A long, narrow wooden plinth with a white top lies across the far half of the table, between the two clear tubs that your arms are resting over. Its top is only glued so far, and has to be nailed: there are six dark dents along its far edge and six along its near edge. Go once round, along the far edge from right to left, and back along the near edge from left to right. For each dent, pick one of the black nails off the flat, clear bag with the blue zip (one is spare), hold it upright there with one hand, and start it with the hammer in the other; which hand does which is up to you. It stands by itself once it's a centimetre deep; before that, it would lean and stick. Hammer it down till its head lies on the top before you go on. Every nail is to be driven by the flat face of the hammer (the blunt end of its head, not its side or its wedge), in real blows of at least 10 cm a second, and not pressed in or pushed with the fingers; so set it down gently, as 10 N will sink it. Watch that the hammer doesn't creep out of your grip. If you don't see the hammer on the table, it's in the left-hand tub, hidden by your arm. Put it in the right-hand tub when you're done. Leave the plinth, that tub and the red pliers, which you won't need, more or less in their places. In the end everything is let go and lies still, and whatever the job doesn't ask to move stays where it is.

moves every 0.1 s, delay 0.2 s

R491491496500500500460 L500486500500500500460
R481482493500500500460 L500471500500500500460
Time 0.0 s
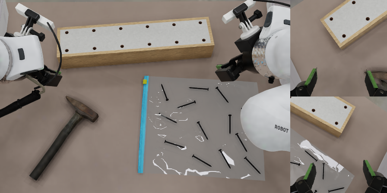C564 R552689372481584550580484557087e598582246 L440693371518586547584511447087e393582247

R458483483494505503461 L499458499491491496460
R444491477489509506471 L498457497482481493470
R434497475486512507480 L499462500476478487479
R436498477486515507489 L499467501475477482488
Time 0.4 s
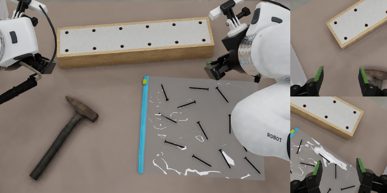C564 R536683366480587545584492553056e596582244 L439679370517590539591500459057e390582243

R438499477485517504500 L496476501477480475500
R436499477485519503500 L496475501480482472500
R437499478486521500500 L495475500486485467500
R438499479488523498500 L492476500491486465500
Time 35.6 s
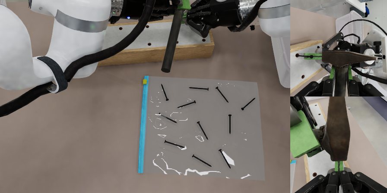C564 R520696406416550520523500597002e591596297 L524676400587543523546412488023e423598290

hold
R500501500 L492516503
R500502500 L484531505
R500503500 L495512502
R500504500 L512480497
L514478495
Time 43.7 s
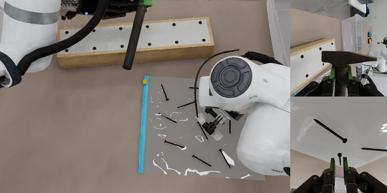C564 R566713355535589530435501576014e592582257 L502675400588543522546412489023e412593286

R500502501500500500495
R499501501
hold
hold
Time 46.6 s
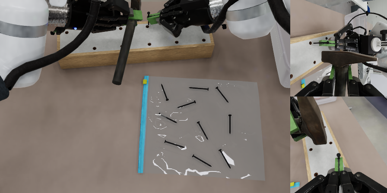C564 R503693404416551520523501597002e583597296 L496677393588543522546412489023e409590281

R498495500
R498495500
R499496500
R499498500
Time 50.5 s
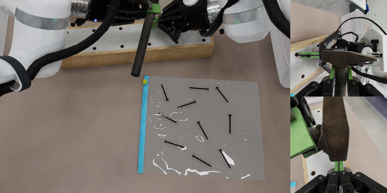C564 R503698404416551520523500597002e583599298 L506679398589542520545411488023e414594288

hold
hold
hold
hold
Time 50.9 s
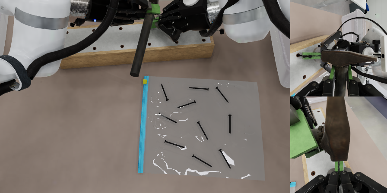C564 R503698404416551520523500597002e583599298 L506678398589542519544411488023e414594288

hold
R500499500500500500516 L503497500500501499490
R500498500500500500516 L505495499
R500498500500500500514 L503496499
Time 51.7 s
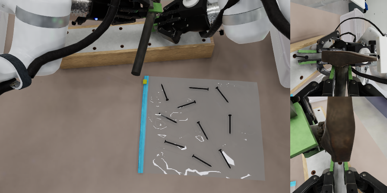C564 R504698404416551520523500597017e584597296 L507677398589541519544411488023e414594288

R542486454478496495500
R533495444472495489500 L491517502
R525499444471496487500 L483535504
R518503446471498482500 L495517502
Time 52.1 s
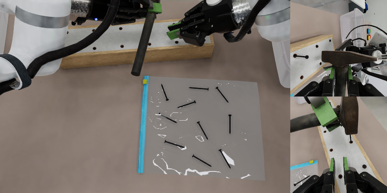C564 R519693389420560503521523595017e588592288 L507678398589541519544411488023e414595289

R520501450472500479500 L514483498
R520497453475502476500 L508494498
R520496452477504474500 L489527502
R520498454481506470500 L489525504
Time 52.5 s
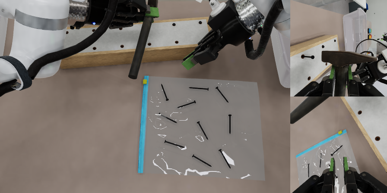C564 R527694367439575473531553579017e590588281 L508679397589541519544411487023e414596291

R520498453483507468500 L512485500
R520498452488509465500 L510492498
R521500451491510464500 L491527501
R522503447497511463500 L491526504
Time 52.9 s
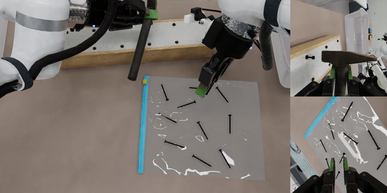C564 R535694347473586457564550559017e590585273 L508681397589541519544411487023e415597292

R523506445500512463500 L516485499
R521516453503510470500 L524473494
R516524463504508477500 L510492495
R510523481503505489500 L479529507
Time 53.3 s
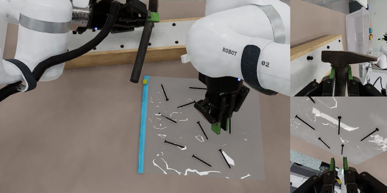C564 R543698325512589455588511546017e589583265 L511682397589541519543411487023e415598293

R506517490502502497500 L469541511
R502505498 L482509504
R502500499 L499471498
R499497500 L503465496
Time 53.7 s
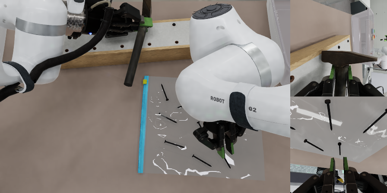C564 R546706319519588457591501542017e589583263 L501693400590540518542410488023e414598294

R499497500 L501479496
R500498499 L498502499
R500498499 L502501500
L503497500
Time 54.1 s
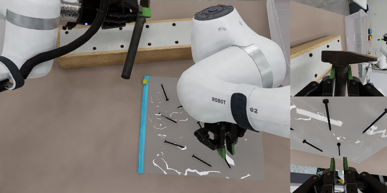C564 R546706319519588457591501542017e589583262 L501684399589541519544411488023e413595290

L503498499
L502499498
L502499498
L502499499
hold
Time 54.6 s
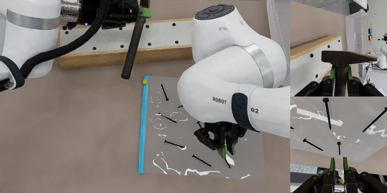C564 R546705319519588457591501542017e589583262 L502683399589541518543411488023e413595291

hold
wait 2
R501508499 L489490499
R503517498 L478480499
R502521499 L463476498
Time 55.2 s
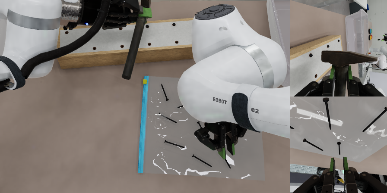C564 R546706319519588457591501542017e589583263 L501682399589541519544411488023e411594289

R500518501 L458481496
R499509502 L468494496
R499505502 L481499497
R500503502500499499483 L495501499
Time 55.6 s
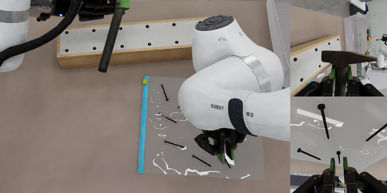C564 R546712318519588457591501541017e588584265 L485674399589541519544411488023e407591285

R500503502500499499483
R500502501500500500486
R500501501500500500495
hold
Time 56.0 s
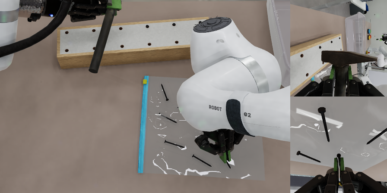C564 R546713318519588457591500542002e588584266 L484675399589541519544411488023e405590284

hold
hold
hold
hold
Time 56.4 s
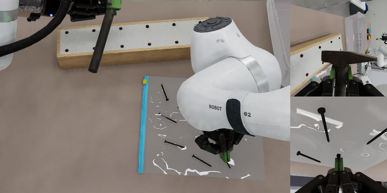C564 R546713319519588457591500542002e588583264 L484674399589541519544411488023e405590284

R500486501
R500472501
R496449504499496510498
R493438508497492520498
R484447524498491528498
R474463538499490530498
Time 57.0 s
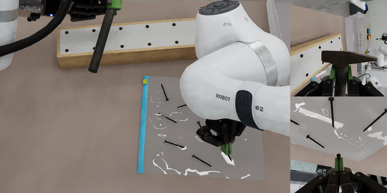C564 R544696321509590458587513548002e591583261 L484674399589541519544411488023e405590284

R464482549503489533498
R463487551506488534498
R464489552511490534498
R463490550514490533498
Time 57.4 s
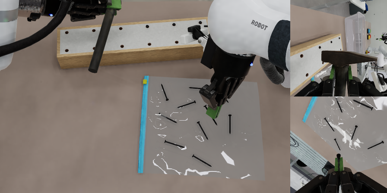C564 R532685341474588461563546563002e593583262 L484674399589541519544411488023e405590284

R462494552519492531498
R462494552521494530498
R463495552523496526498
R462496553524498523498
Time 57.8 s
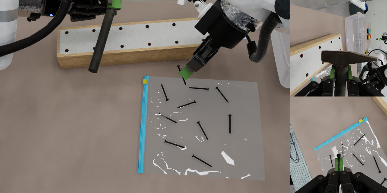C564 R518682363440577479532547582002e590585272 L484674399589541519544411488023e405590284

R462498554525500519498
R461499553525501516498
R461502553523503512498
R459505552521504509498
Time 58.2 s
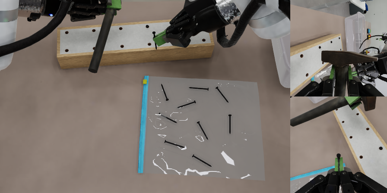C564 R503682385421561503520521596002e585590282 L484674399589541519544411488023e405590284

R462514538515503506498 L493501489
R467520525510502504498 L485501478
R479518512504501502498 L484504477
R486511507 L489506484
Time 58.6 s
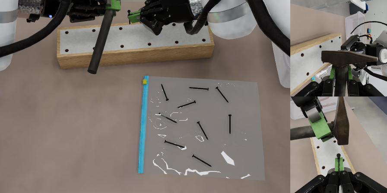C564 R489689401417552519523501597002e578596293 L482675395589541518544411488023e405589283

R493501501 L498506495
R497497500 L500503498
R499496500
R499496500
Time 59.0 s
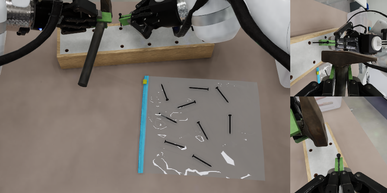C564 R486693403416551520524500597002e576600297 L479677391589541518544411488023e403588279

R499496499
R499497499
R499498499
hold
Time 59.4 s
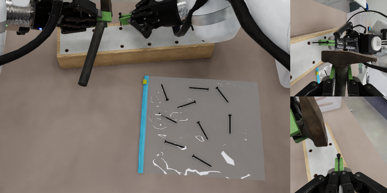C564 R486692403416551520524500597002e576600297 L479677391589541519544411488023e403588279

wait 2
R500502500 L504498503
R500506500 L508495505499501501490
R499508500 L519496510
R499509501 L526499514
R499507501 L523505513
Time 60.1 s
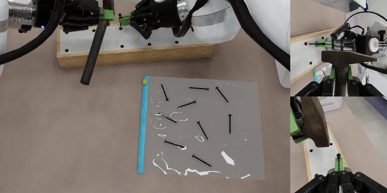C564 R486694403416551520524500597002e576600297 L482675393589542517544411488023e404588280

R499505501 L515505511
R499503502 L503503506
R499503501 L500501503
R499503501
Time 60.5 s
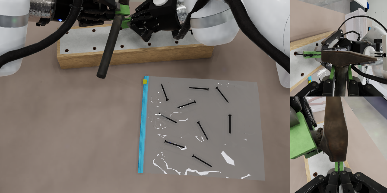C564 R485695403416550520524500597002e575601298 L489676396589542517544411488023e407590284

R500502501
R500502501
R500502501
R500502501
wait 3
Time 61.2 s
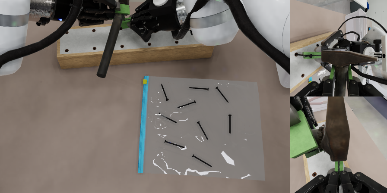C564 R485696403416550520524500597002e575601298 L489676396589542517544411488023e407591285

R500501500 L492515503
R500502500 L484530505
R500503500 L495512502
R500504500 L512480496
L514478495
L505491496
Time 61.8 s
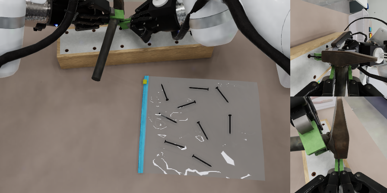C564 R485697403416551520524500597002e575601298 L488679398589541517543411488023e407592288

R500501500 L486523503
R500502500 L481533505
R500503500 L496509501
R500504500 L513480496
